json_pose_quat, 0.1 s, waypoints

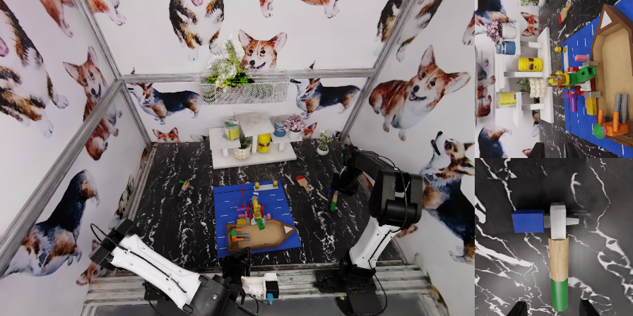R 327 -379 65, -1 0 -100, -50 -87 0, 35. L 41 50 232, 80 -46 -39, -43 0 -90, 16. Camera -145 74 863, 66 -1 -75, -3 -100 -2
{"right": {"position": [0.327, -0.379, 0.065], "rotation": [0.000, 0.966, -0.258, -0.005], "gripper": 0.035}, "left": {"position": [0.041, 0.050, 0.232], "rotation": [0.225, -0.493, 0.671, -0.506], "gripper": 0.016}}

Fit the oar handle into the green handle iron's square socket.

{"right": {"position": [0.339, -0.389, 0.061], "rotation": [0.003, 0.969, -0.248, 0.004], "gripper": 0.037}, "left": {"position": [0.041, 0.049, 0.231], "rotation": [0.227, -0.491, 0.671, -0.507], "gripper": 0.017}}
